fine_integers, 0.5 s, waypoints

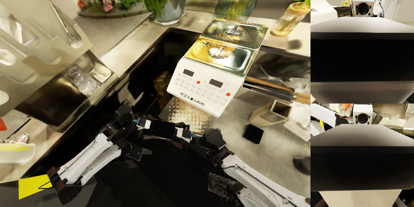R 153 49 224, -7 100 -4, 99 7 8, 70. L 148 104 225, 10 -97 -21, -99 -8 -6, 74. Camera 62 4 734, 39 28 -88, 31 -94 -16
15258,4895,22430,-11454,-13277,-12023,7021,14807,10396,22515,14096,-13602,12079,7369

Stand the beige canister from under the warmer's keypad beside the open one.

15217,4907,22506,-11364,-13329,-12083,2905,14823,10363,22650,13986,-13620,12127,9434
